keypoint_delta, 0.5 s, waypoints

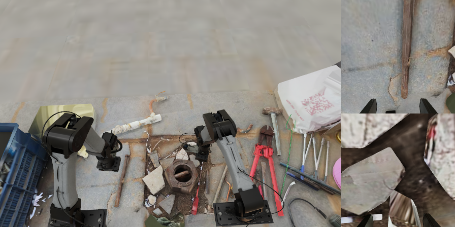R 169 1195 482, 2 100 2, 27 -2 96, 56. L -307 1038 357, 0 100 1, 100 0 -9, 49. Camera 1201, -1 83 55, 100 1 0

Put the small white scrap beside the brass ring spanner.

R501500500498500496501500505 L500505495504500495495500497
